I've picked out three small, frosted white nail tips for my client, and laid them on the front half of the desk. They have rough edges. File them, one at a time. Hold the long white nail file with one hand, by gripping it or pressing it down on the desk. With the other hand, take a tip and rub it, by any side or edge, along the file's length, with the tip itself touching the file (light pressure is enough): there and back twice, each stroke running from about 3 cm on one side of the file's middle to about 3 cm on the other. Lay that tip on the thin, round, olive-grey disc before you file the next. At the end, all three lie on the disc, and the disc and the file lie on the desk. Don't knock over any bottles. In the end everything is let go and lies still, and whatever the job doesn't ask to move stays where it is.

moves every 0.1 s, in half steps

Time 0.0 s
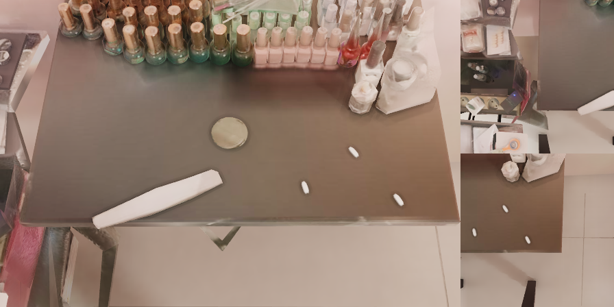C561 R569600320499589546600500502092 L433598321500587550600499502092

R480514507496498499460 L523522500491502488460
R459528514488494499460 L544544498482506477460
R458530516488494499463 L547544498484506475460
R456538519490498500480 L555550504485508474460
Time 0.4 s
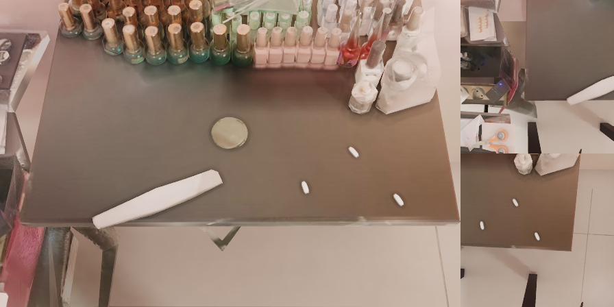C561 R563604322497591541600500508038 L437604320507590542600492502031

R450544520491500498491 L559556504486510472465
R443550522491500498500 L562562507487510470484
R446556522488502499500 L560566507487510470500
R449558522488502499500 L559568504486510469500
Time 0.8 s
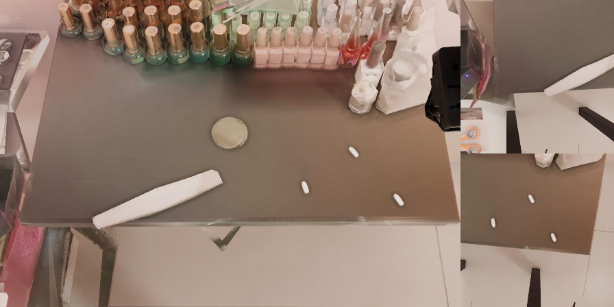C561 R554613325496593535599500512033 L444616320519592534598480499001

R449558522488502499500 L558570503486512469500
R449560522490500497500 L558572503486514469500
R449564522490500497500 L556572502486516469500
R453564520490500497500 L553570502486516469500
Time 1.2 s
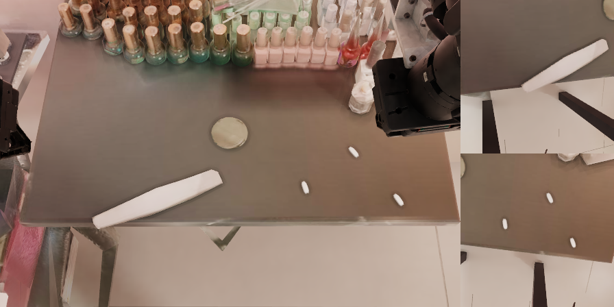C561 R545623328496596529599499516033 L450630320533592523594467498001

R454568518488500499500 L548572503486516469500
R455570516488500499500 L542574504486514469500
R456570515488498499500 L538574503487514470500
R456572512488498499500 L533572502488512469500
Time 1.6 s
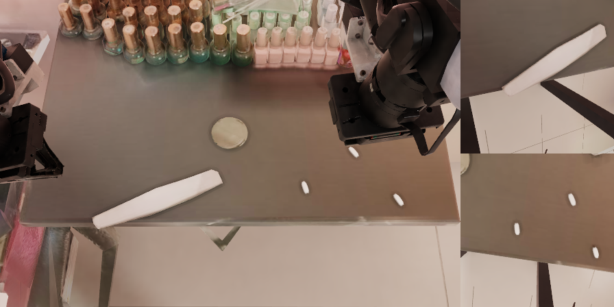C561 R538635331496597522598500518033 L455644321546588512589454498001

R454572511489496502500 L529572502488512469500
R451576508486496505500 L529572502487512468500
R465552504489498504500 L520544503494510475500
R472556501490496503500 L516530509496510475500
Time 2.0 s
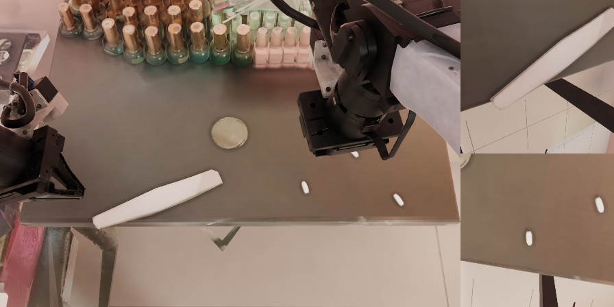C561 R533646332497599516598500521033 L458656320556583500583444500001

R472558504493494502500 L510520517499510474500
R470568503489492502500 L508524523499510474500
R476558499489492502500 L507512528504508478500
R480546500492492501500 L508502523508506483500
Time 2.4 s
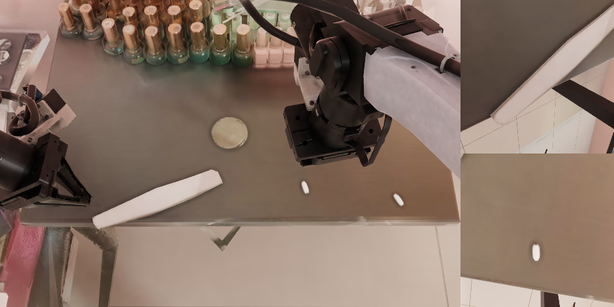C561 R530655333497599511597500523033 L459662320563577494577436501001

R486538499492492501500 L505498516510504487500
R486536499492492501500 L505500514509502492500
R486534499493492502500 L504504511506500492500
R487528500495492504500 L506506505503500492500
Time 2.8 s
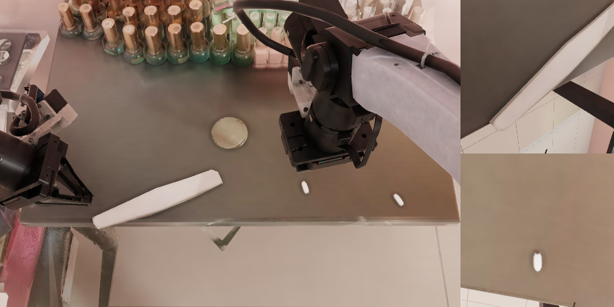C561 R530660333498600507597500525033 L459662320565576494576435500001

R488522499495494504500 L506508502503500492500
R491520498497496500500 L506504502503500492500
R494520501498498499500 L505500504503500492500
R497522500500500497500 L504500505503500492500
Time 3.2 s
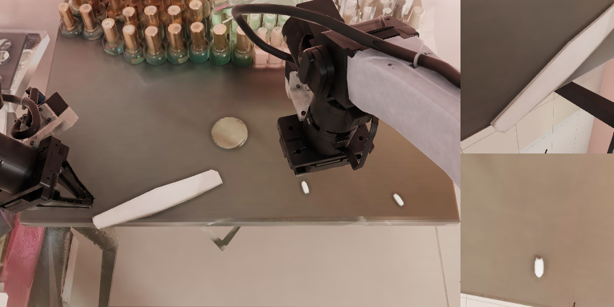C561 R529663333498600506597501526033 L459663320565576494576435500001

R499520502 L504498505503500492500
R497514500 L504500505502500494500
R496510502 L504498505505500494500
R496508502 L505498506505500494500
R497508500 L505498504502500494500
R497508500 L504498505504500495500
R497506500 L505498506505500494500
R496506502 L505498506505500494500
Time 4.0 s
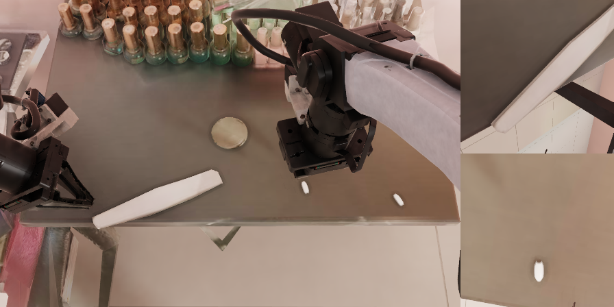C561 R530664333498600505597501526033 L459664320565576494576435500001

R496506502 L504498505502500494500
R496506502 L504496505502500494500
R496506502 L505496506505500494500
R496506502 L504498508505500494500
R497506500 L505496506505500494500
R497506500 L504496505502500494500
R496506499 L504496505502500494500
R496504499 L504498508505500494500
R496504499 L504496508505500494500
R496504499 L505496506505500494500
R497504500 L505496506505500494500
R496504499 L505496506504500495500
R496504499 L504496505502500494500
R496504499 L504496505502500494500
R496504499 L504498508505500494500
R497504500 L504498508505500494500
R497504500 L505496506505500494500
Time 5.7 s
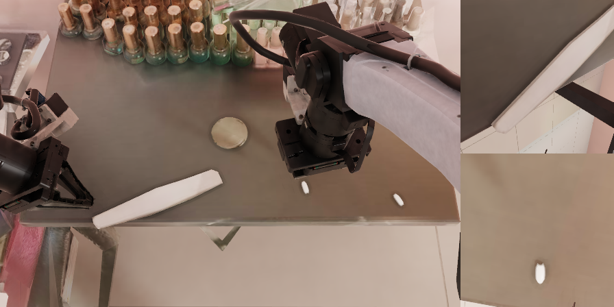C561 R529664333498600505596500526033 L459664320565576494576435500001

L504496505502500494500
L504496505502500494500
L504498508505500494500
R504518508501502498500 L504498508505500494500
R512534514501504498500 L505496506505500494500
R514530508 L504496505504500495500
R510530503 L504496505502500494500
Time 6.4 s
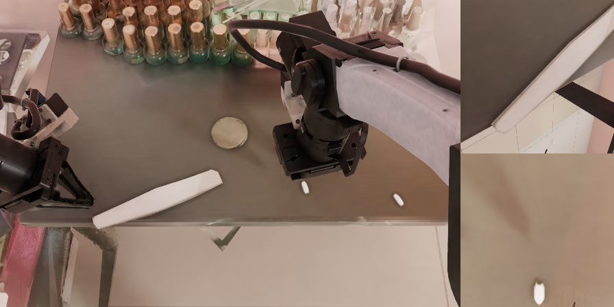C561 R529669334499600506596500526033 L459664320565576494576435500001

R505526506 L505496506502500494500
R505528504 L504498508505500494500
R506522499 L504498508505500494500
R504516501 L505496506505500494500
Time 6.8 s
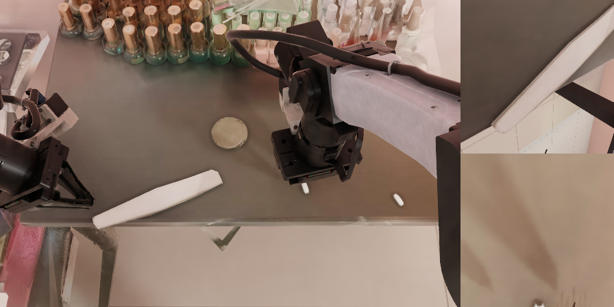C561 R529673335499600506596500526033 L459664320565576494576435500001

R503514502 L504496505502500494500
R504514501 L504496505502500494500
R506514495 L504498508505500494500
R508514493496502499500 L504498508505500494500
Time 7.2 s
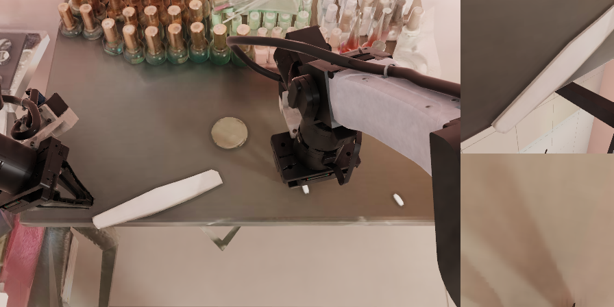C561 R529675335499600506597500526033 L459664320565576494576435500001

R508512493 L505496506505500494500
R506508495 L504496505504500495500
R506508495 L505496506502500494500
R506508495 L504496505502500494500
R506508495 L504498508505500494500
R506508495 L504498508505500494500
R506508495 L505496506505500494500
R506508495 L504496505504500495500
R506508495 L504496505502500494500
R506508495 L504496505502500494500
R506508495 L504498508505500494500
R506508495 L504498508505500494500
R506508495 L504496508505500494500
R506508495 L504496505504500495500
R506508495 L505496506504500495500
R506508495 L505496506505500494500
R506508495 L504496505504500495500
R506508495 L504496505502500494500
R506508495 L504496505502500494500
R506508495 L504498508505500494500
R506508495 L504498508505500494500
R506508495 L504496508505500494500
R506508495 L504496505502500494500
R506508495 L505496506504500495500
R506508495 L504498508505500494500
R506508495 L504496508505500494500
R506508495497502498466 L504496505504500495500
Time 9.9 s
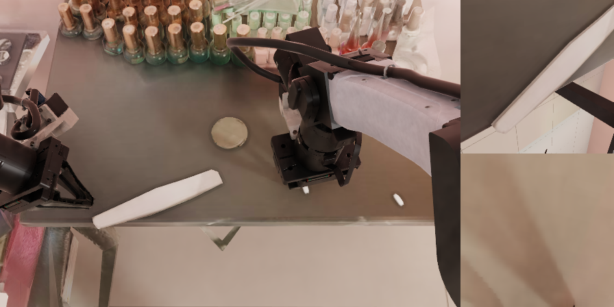C561 R529675335499600506597500526022 L459664320565576494576435500001

R506508495497502498466 L505496506504500495500
R506506495497502498490 L505496506504500495500
R506506495497502498493 L504496505502500494500
R506506495497502498493 L504496505502500494500
R506506495497502498493 L504498508505500494500
R506506495 L504496508505500494500
R506506495 L504496508505500494500
R506506495 L505496506505500494500
R506506495 L505496506505500494500
R506506495 L504496505502500494500
R506506495 L504496505502500494500
R506506495 L504498508505500494500
R506506495 L504498508505500494500
R506506495 L504496508505500494500
R506506495 L504496505504500495500
R506506495 L505496506504500495500
R506506495 L505496506505500494500
R506506495 L504496505502500494500
R506506495 L504496505502500494500
R506506495 L504496508505500494500
R506506495 L504496508505500494500
R506506495 L504498508505500494500
R506506495 L504496508505500494500
R506506495 L505496506505500494500
R506506495 L505496506504500495500
R506506495 L504496505502500494500
R506506495 L504496505502500494500
R506506495 L504498508505500494500
R506506495 L504498508505500494500
R506506495 L505496506505500494500
R500478503507502508493 L519512504502500494500
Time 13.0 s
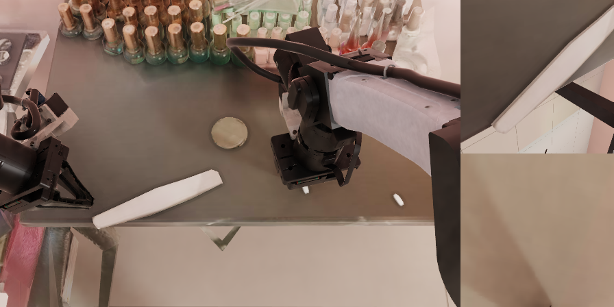C561 R529675335499600506597500526007 L459664320565576494576435499001

R496448509520504517493 L532528504499500492500
R496448509518504516493 L532524501497500490500
R479430504526502519493 L532530497496500489500
R469426502533502522493 L528534503500500490500
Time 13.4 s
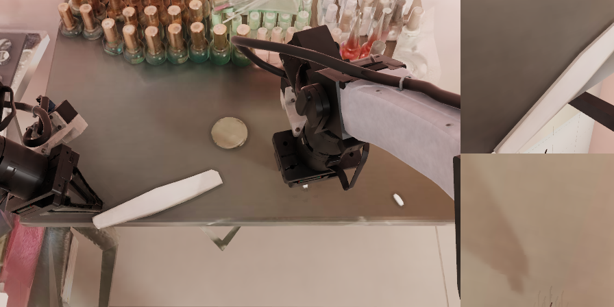C561 R528671335494598516597502526007 L461669321566575495575434499001

R453422492539504522493 L520532503500500490500
R434422491541504518493 L512524501502500491500
R424436485538506519493 L507514500502500494500
R425450484536510519493 L504510498501502496500
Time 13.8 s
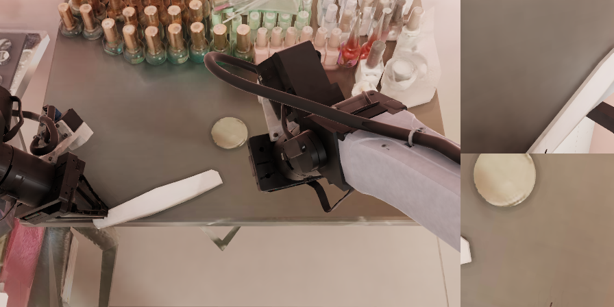C561 R515662334483591537596507529007 L462673320566575495575434499001

R451464488525512516493 L504506498
R450468490524514515493 L500514493497502500500
R443468492528514519493 L494522488496504505500
R450468493525510516493 L494522488495504506500
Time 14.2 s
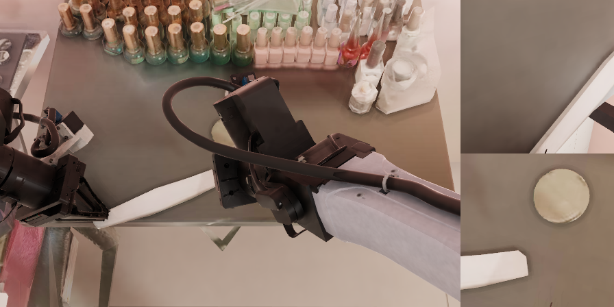C561 R504660331476584549595511528007 L462674320566575494575434500001

R460484490520512513493 L494520488495504506505
R464494495518512509493 L493520490496504505505
R462502491517510508493 L494520488496504505500
R474508495511510506493 L496518489496504505500
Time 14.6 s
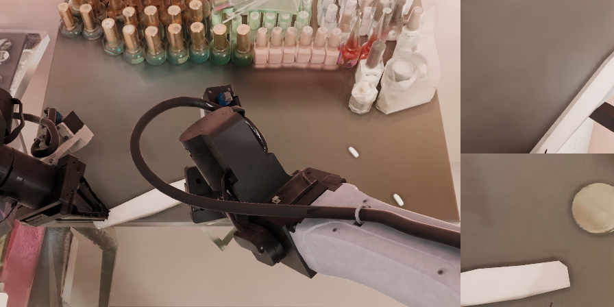C561 R496660329472576558595513528007 L462674320566575494575434500001

R482514497514510505493 L496520489496504505500
R483510500515510506493 L496520489496504505500
R487508498515508506493 L496518489496504505500
R491506498514508505493 L496518489496504505500
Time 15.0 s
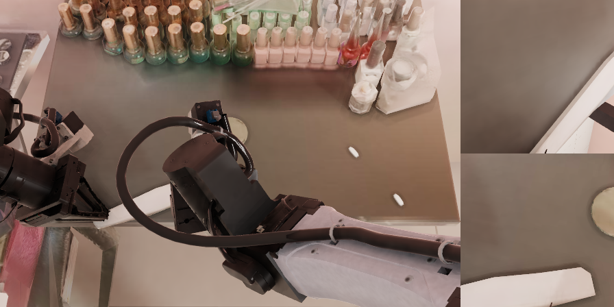C561 R491662329470570565595515527007 L462674320566575494575434500001

R496504499512508504493 L496520489496504505500
R499508502506506502493 L496518489496504505500
R503512502503506500493 L496518489496504505500
R505514504 L494518491496504505500
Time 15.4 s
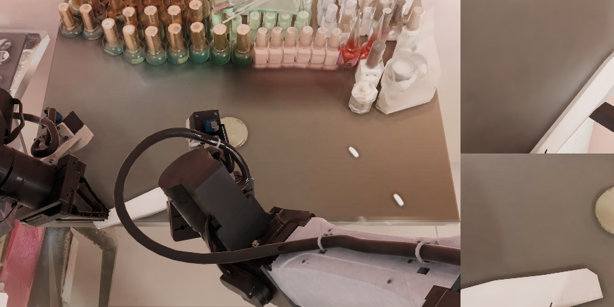C561 R491664329470567568595515526007 L462674320566575494575434500001

R505508504 L496518489496504505500
R503502502 L496518489496504505500
R502498504 L496518489496504505500
R502496504 L496518489496504505500
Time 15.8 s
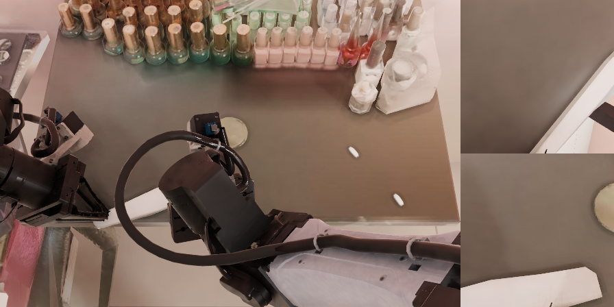C561 R491665329471567568595515526007 L462674320566575494575434500001

R500496503 L496520489496504505500
R502496501 L496518489496504505500
R502496504 L496518489495504504500
R502496504 L496518489495504504500
R502496501 L494518491496502505500
R500496503 L494518491496502505500
R500496503 L496518489495502504500
R502496504 L496518489495502504500
R500496503 L494518491496502505500
R500496503 L496518489496502505500
R502496501 L496518489495502504500
R500496503 L496518489495502504500
R500496503 L496518489496502505500
R500496503 L494518491496504505500
R500496503 L496518489494502505500
R502496504 L494518491495504506500
R500496503 L494518491495502506500
R500496503 L494518491496502505500
L496518489495502506500
L496518489495502506500
L494518491495502506500
L496518489494502505500
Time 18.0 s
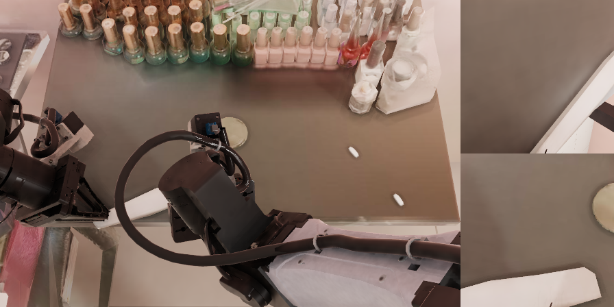C561 R491665329472567568596515525007 L462674320567574494574433499001

R485496526502498504493 L494518491495502506500
R468496549504494505493 L494518491495502506500
R466504552504494505493 L496518489495502506500
R471504548504494505493 L494518491495502506500
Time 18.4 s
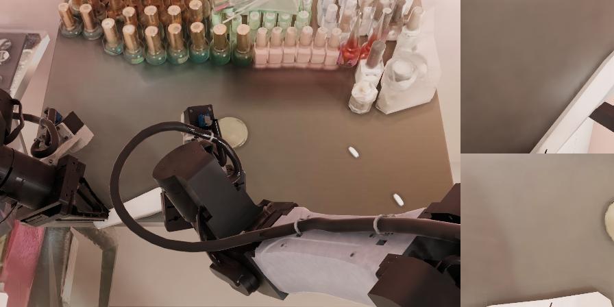C561 R488667333470566569595517525007 L462674320567574494574433499001

R489516522502496501493 L494518491495502506500
R499524504500500497493 L494518491495502506500
R505520496 L496518489495502506500
R512522494496500495493 L494518491495502506500
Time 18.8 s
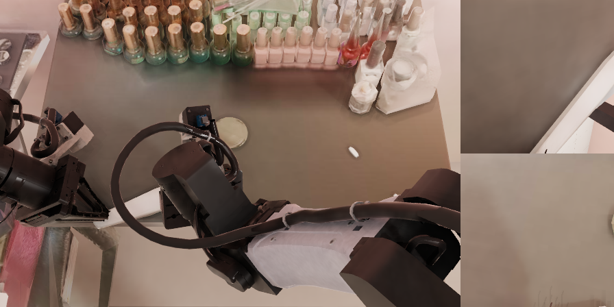C561 R487670335470566569595517525007 L462674320567574494574433499001

R513524492495500494493 L494518491495502506500
R512524491493498492493 L494518491495502506500
R513526490492498494493 L496518489495502506500
R515532486490498493493 L496518489495502506500
R516536485489498492493 L494518491495502506500
R519542482489498492493 L494518491495502506500
R520546480487496490493 L496518489495504506500
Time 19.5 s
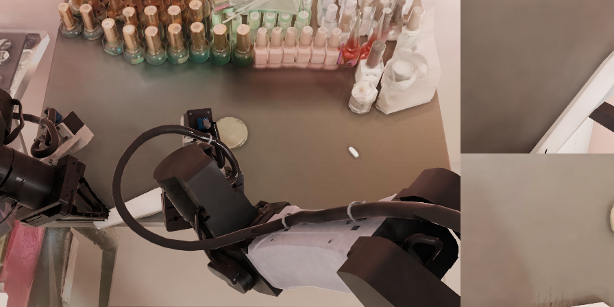C561 R488671334471566569595516525007 L462674320567574494574433499001

R520548477486496489493 L494518491495502506500
R520548477487496488493 L494518491495502506500
R520548477487496488493 L494518491495502506500
R521548478487496488493 L494518491495502506500
R521548478487496488493 L494518491495502506500
R520548477486496489493 L496518489495502506500
R521548478486498489493 L494518491495502506500
R520548477486496489493 L494518491495502506500
R521548478487496488493 L496518489495504506500
R494534475488494493493 L494518491495502506500
R466520472490492497493 L494518491495502506500
R462518474490490500493 L494518491495502506500
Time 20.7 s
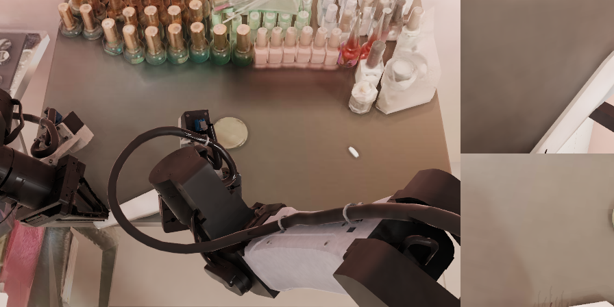C561 R486671334471566569596515525007 L462674320567574494574433499001

R454518471489490502493 L496518489495504506500
R453520470490492500493 L494518491495502506500
R445520464490492500493 L494518491495502506500
R443520462490494500493 L494518491495502506500
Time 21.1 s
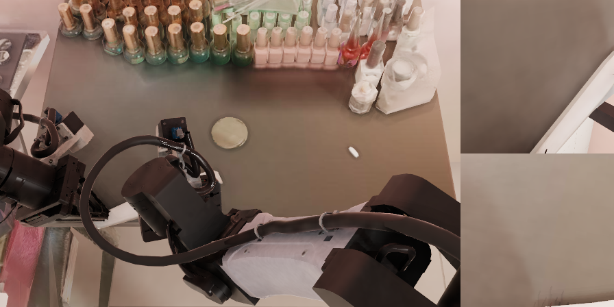C561 R480671331470566569595516527007 L462674320567574494574433499001

R445520464488496499493 L494518491495502506500
R446520465488496499493 L494518491495502506500
R448520466490496500493 L496518489495502506500
R448522466490496500493 L496518489495504506500
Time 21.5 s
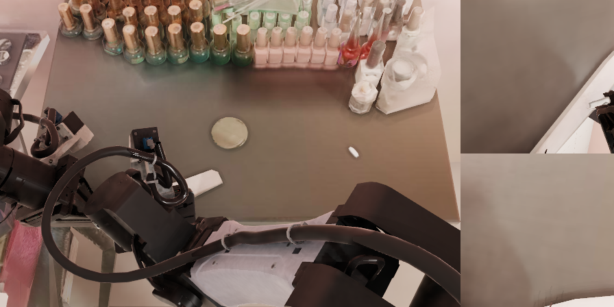C561 R472671327470567568595516526007 L462674320567574494574433499001

R454522468490496500493 L494518491495502506500
R460522470490494500493 L494518491495502506500
R503524490491498496493 L494518491495502506500
R538524509494500491493 L494518491495502506500
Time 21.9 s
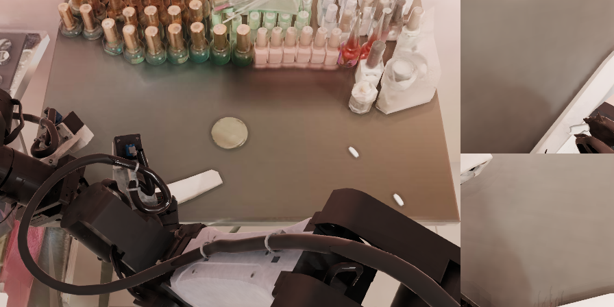C561 R468671325470566568595516526007 L462674320567574494574433499001

R564524521496502489493 L494518491495502506500
R574524521494502488493 L494518491495502506500
R580524523494502485493 L494518491495502506500
R574524518495498486494 L494518491495502506500
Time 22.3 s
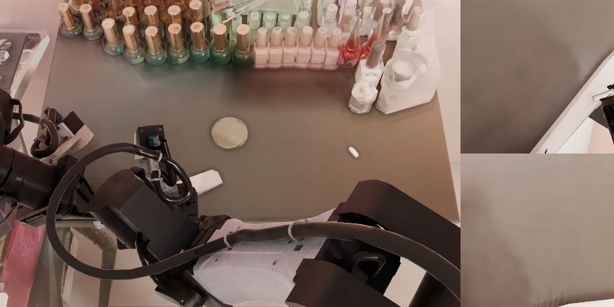C561 R475671329471566569596517524007 L462674320567574494574433499001

R572522514495496486493 L494518491495502506500
R572522514494496488493 L494518491495502506500
R572522514494496488493 L494518491495504506500
R569522514494496488493 L496518489495504506500
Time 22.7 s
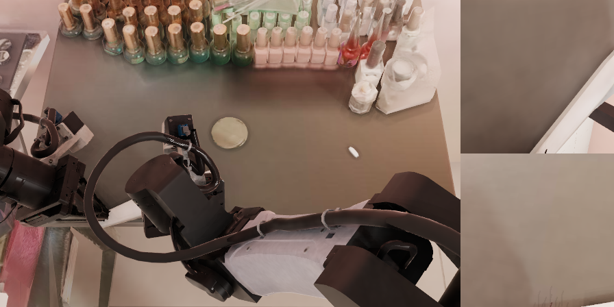C561 R483671333471566569596517524007 L462674320567574494574433499001

R568522513494496488493 L494518491495504506500
R561520508494496488493 L494518491495502506500
R555522504494496488493 L494518491495502506500
R512520487492492494493 L494518491495502506500
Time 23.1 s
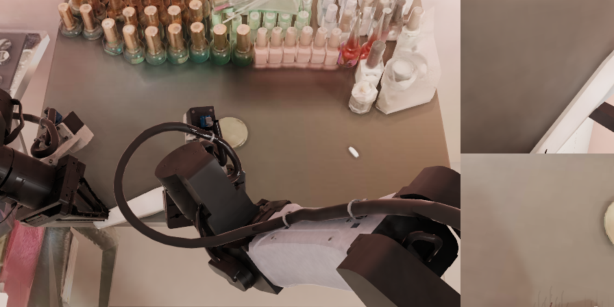C561 R489671335472566569596516524007 L462674320567574494574433499001

R476520472490488497493 L494518491495504506500
R453520462488488499493 L494518491495502506500
R443520460488488499493 L494518491495502506500
R440520460490490500493 L494518491495502506500
